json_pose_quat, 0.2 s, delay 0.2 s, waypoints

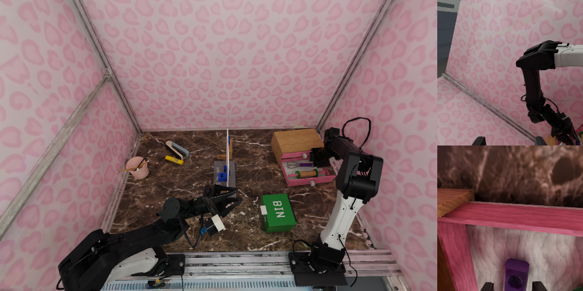R 442 -431 39, 24 3 -97, -97 -7 -24, 30. L 135 11 329, 9 -92 37, -42 -38 -83, 38. Camera -114 59 873, 64 1 -77, -1 -100 -2
{"right": {"position": [0.442, -0.431, 0.039], "rotation": [0.091, -0.729, 0.674, -0.079], "gripper": 0.030}, "left": {"position": [0.135, 0.011, 0.329], "rotation": [0.154, 0.158, -0.537, 0.814], "gripper": 0.038}}

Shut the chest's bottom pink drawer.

{"right": {"position": [0.422, -0.432, 0.098], "rotation": [0.101, -0.758, 0.638, -0.092], "gripper": 0.031}, "left": {"position": [0.134, 0.011, 0.328], "rotation": [0.156, 0.156, -0.537, 0.814], "gripper": 0.039}}
